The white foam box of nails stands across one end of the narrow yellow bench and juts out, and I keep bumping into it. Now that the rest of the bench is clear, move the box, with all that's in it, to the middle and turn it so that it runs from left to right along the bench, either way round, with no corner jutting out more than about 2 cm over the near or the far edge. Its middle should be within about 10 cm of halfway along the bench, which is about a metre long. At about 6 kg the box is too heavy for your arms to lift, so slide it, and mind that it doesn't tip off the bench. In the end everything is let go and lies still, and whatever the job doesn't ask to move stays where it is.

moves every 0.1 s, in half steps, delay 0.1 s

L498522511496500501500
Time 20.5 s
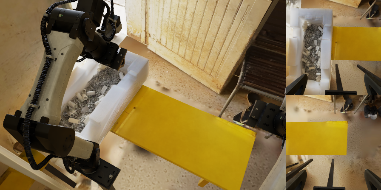C557 R587628312519589541589503454094 L474626370520589542590500456094

L495544523493500505500
L493586545486502507500
L489614565483502510500
L490630578483504510500
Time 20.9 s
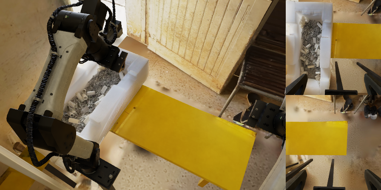C557 R587628312519589541589503454094 L473635372518592535590499456094

L491632582485506512500
L490628580488508513500
L488628579489508512500
L486632573488506513500
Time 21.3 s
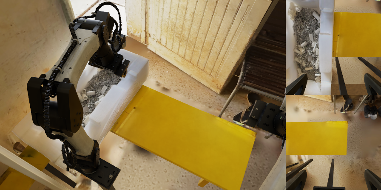C557 R587628312519589541589503454094 L473657382514597521589497455094

L484636569486506514500
L485640560486506514500
L485644554484506514500
L484630540486506514500
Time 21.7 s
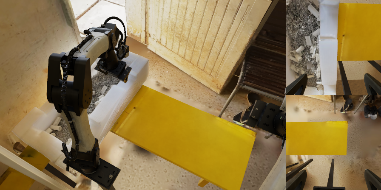C557 R587628312519589541589503454094 L472680391508599510588497454094

L485616531488504513500
L487586522491504510500
L488566515493504509500
L490538508496504506500
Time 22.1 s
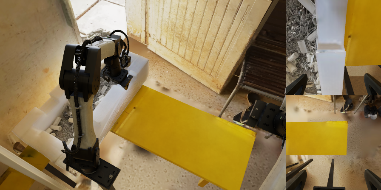C557 R587628312519589541589503454094 L471698395504600501588497453094

L491518505498504505500
L493506505
L492504501
L492504501
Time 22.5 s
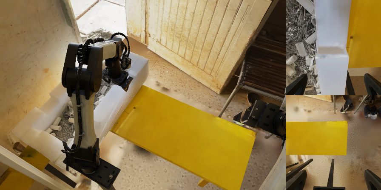C557 R587628312519589541589503454094 L471701396503600501588498452094

L492504501
L494504500
L494502502
L496498501
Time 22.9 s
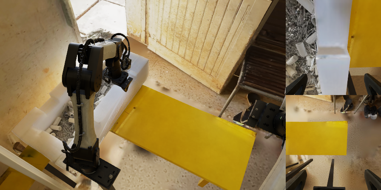C557 R587628312519589541589503454094 L471702396502600500587499451094

L496496501
hold
hold
L501500496
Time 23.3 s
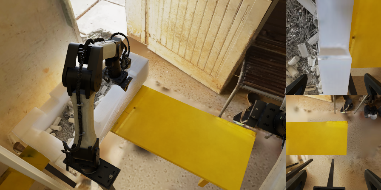C557 R587628312519589541589503454094 L470701397501600501587499451094

L501500496
L501500496
L501500496
L501500496
L501500496
L501500496
L501502496
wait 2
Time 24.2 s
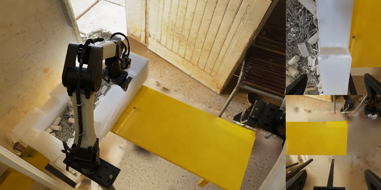C557 R587628312519589541589503454094 L470701397501600501587499451094

hold
L499522498
L497544499
L498562501
L501572502
L499572503
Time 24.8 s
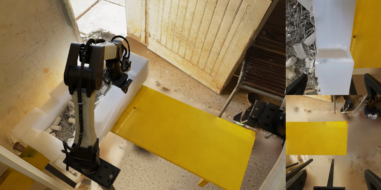C557 R587628312519589541589503454094 L470706396501600498587498451094

L500568506508498499500
L501562508510498499500
L501558510510498499500
L501542510508498499500
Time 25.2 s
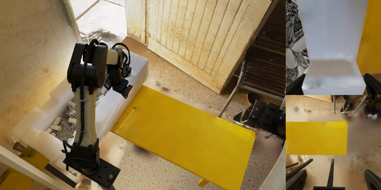C557 R587628312519589541589503454094 L470716395501600497587498451094

L500534506508498499500
L500528500508498499500
L499522498506498500500
L500516500
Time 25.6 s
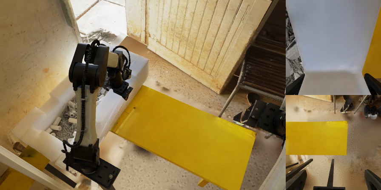C557 R587628312519589541589503454094 L470720395501600498587498451094

L499512503504498499460
L501510502504498499460
L501510502504498499460
L499510503504500501460
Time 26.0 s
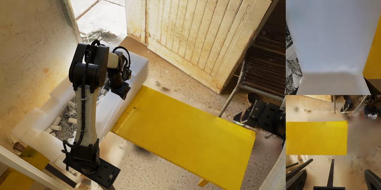C557 R587628312519589541589503454094 L470720395501600499587498451068

L498510501504500501460
L498510501504498501460
L509492501506502498490
L518472502507506495490
L518472502507504495490
L515474505508504497490
L512474504508504497490
L513474506508504497490
L513474506508504497490
L512474504508504497490
L512474504508504497490
L512474504508504497490
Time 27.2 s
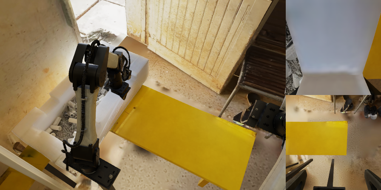C557 R587628312519589541589503454094 L470720395501600499587498451068

L512474504508504497490
L512474504508504497490
L522472503509508495490
L535466502511512494490
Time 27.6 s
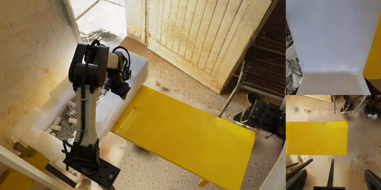C557 R587628312519589541589503454094 L470720395501600499587498451068

L546462498512518492490
L559456494513522489490
L576452486514530486490
L590448479514536485490
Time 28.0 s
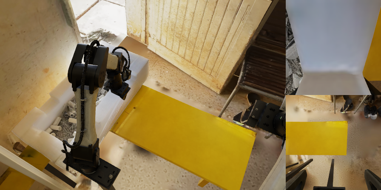C557 R587628312519589541589503454094 L470720395502600502588500452068

L606444469512542481490
L619442464513546478490
L626436466515550476490
L630436473517552471490
